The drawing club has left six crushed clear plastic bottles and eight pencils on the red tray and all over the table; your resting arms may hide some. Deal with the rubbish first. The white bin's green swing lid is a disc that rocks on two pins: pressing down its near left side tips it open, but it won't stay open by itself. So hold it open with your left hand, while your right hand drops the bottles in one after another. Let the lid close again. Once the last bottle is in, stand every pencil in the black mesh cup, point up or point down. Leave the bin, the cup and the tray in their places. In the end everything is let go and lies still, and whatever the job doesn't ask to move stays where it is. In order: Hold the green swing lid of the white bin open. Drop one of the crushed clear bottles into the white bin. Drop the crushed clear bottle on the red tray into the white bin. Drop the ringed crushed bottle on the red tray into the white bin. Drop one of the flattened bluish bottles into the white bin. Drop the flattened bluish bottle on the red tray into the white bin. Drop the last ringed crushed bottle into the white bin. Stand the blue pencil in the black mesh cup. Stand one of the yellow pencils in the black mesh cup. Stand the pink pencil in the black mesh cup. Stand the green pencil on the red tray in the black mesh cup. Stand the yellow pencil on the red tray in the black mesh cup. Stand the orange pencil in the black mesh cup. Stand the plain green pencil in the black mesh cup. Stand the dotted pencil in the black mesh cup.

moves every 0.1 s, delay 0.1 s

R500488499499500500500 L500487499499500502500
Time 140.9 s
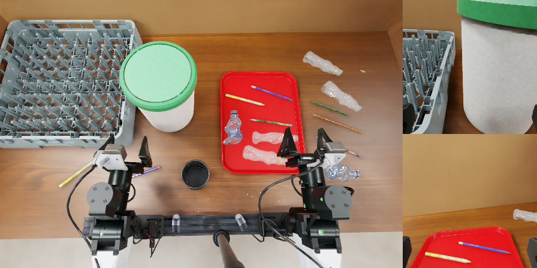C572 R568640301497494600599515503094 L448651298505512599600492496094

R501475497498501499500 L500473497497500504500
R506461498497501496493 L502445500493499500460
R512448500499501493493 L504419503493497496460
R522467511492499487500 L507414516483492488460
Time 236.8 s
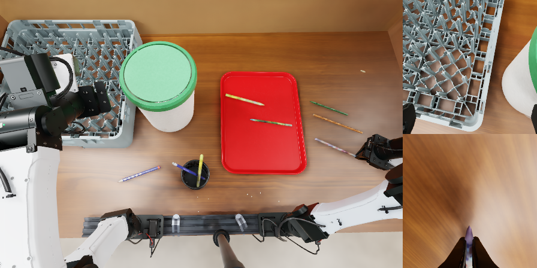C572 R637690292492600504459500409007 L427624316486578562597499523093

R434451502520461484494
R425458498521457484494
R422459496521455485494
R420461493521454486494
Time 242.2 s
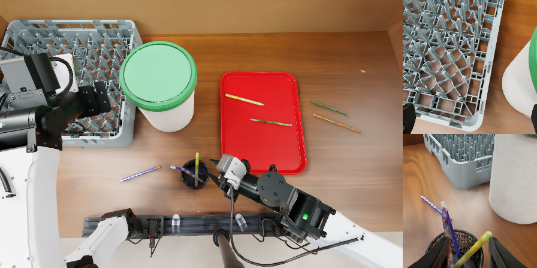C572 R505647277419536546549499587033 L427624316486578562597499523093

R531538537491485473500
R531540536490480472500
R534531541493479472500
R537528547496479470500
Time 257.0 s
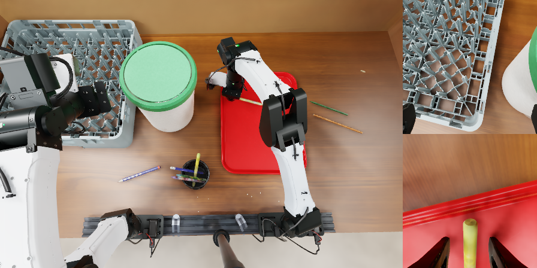C572 R529696352503600499529500596033 L427624316486578561597499523093

R501500498
hold
hold
R500500500500500500481
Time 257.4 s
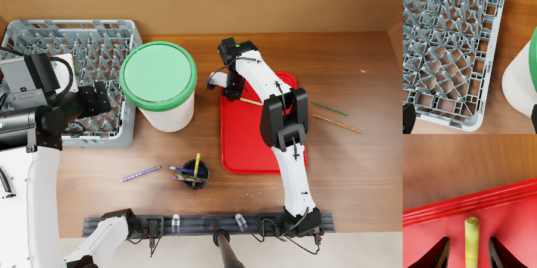C572 R529696352502600499529501596033 L427624316486578561597499523093

R500500500500500500481
R499500500500500500476
R499500500500500500485
R498500500500500500492
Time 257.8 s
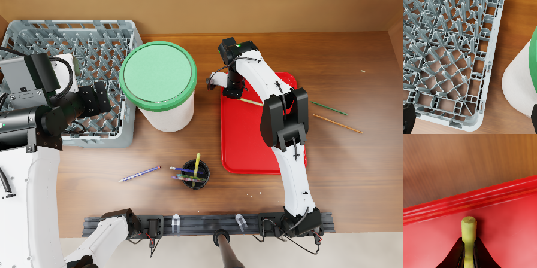C572 R529696352503600499529500596009 L427624316486578561597499523093

R498500500500500500492
R498500500500500500492
R498500501
hold
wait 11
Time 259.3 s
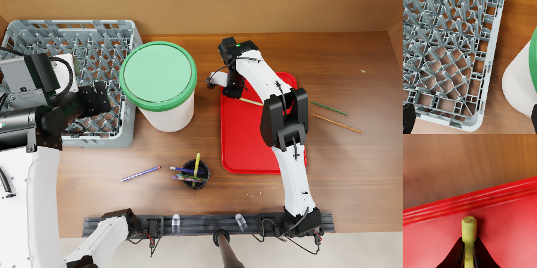C572 R529695352502600499529500596008 L427624316486578561597499523093

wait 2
R500478501502500501492
R500456502504500502492
R507441497507501508492
R513430493511501515492
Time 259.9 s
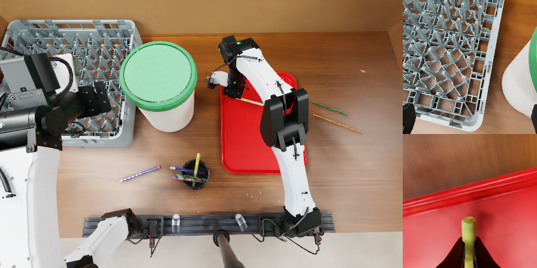C572 R530691350502600497529502596008 L427624316486578561597499523093

R508421472514503523492
R500419457516504529492
R477425437514501533492
R459434427512498535492
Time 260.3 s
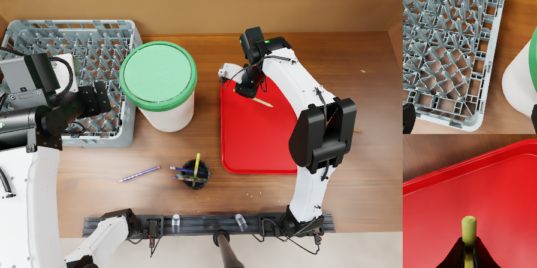C572 R532669341478596514535494594008 L427624316486578561597499523093

R451442423510498535492
R449447421508499535492
R452448423507501535492
R455450424506502534492
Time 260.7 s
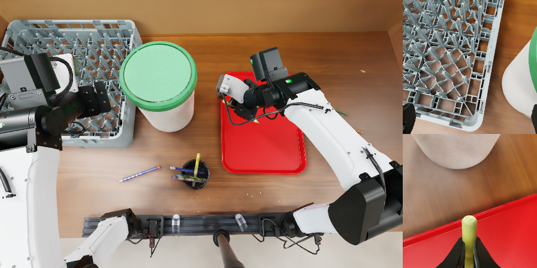C572 R517651319446579528535491593008 L427624316486578561597499523093

R457453426505503533492
R460457428504504531492
R463461431502505530492
R467465435500507529492
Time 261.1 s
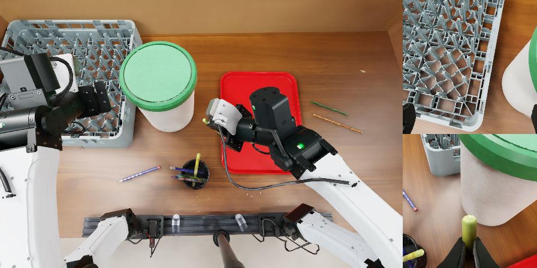C572 R501635299423554535535490593008 L427624316486578561597499523093

R474474446499509525492
R480482457498511522492
R492505472498512516492
R501525482498512512492
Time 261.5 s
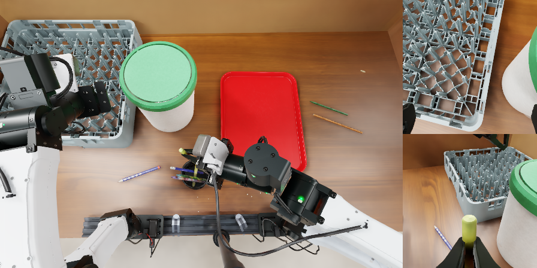C572 R487623276409524534535498594008 L427624316486578561597499523093

R510558494497511503492
R514579500496509496492
R517581501496507494492
R518574498498505495492
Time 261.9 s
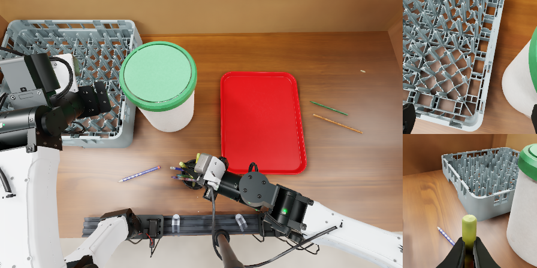C572 R488643274411524539541502591008 L427624316486578561597499523093

R517553496499503498492
R516541496499503498492
R512518499501502500492
R509501502503502501492
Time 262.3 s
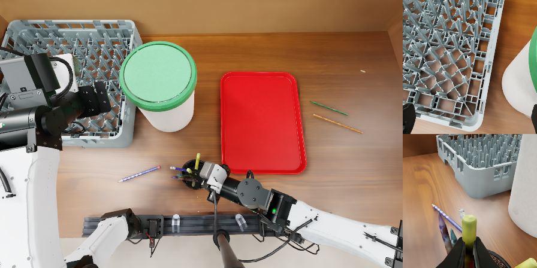C572 R491656273412526540542502591008 L427624316486578561597499523093

R507495503503502502526
R506495501503502502526
R506496501503502502518
R506496501503502502500
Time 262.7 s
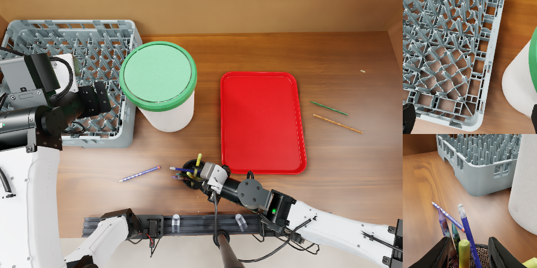C572 R491657273412526540542502591033 L427624316486578561597499523093

R506496502503502502500
R506496502503502502500
R506498501
R505501501
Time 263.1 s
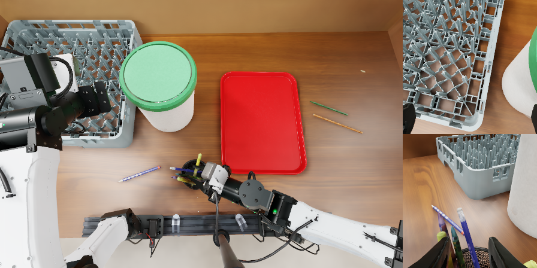C572 R492655273412523541542501591033 L427624316486578561597499523093

R503502501
R502501501
hold
hold
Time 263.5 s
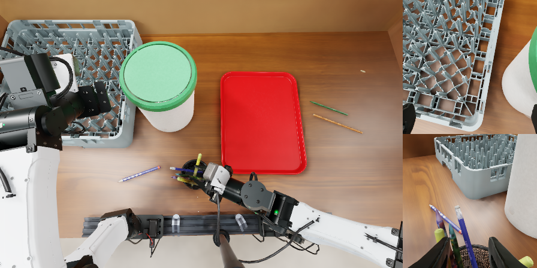C572 R493655273412523542543500590033 L427624316486578561597499523093

hold
hold
R513495496498501500500
R526489491497502500500
R544479497493511504500
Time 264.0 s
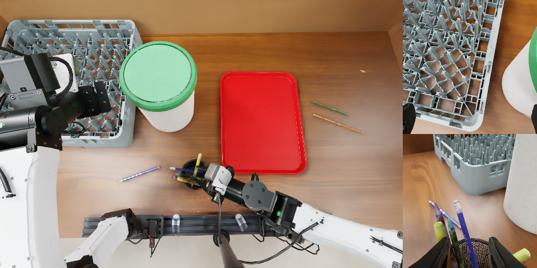C572 R496656272413526542543500590033 L427624316486578561597499523093

R555474506489519508500
R565485518480529509500
R568491524474535511500
R571493528471540512500
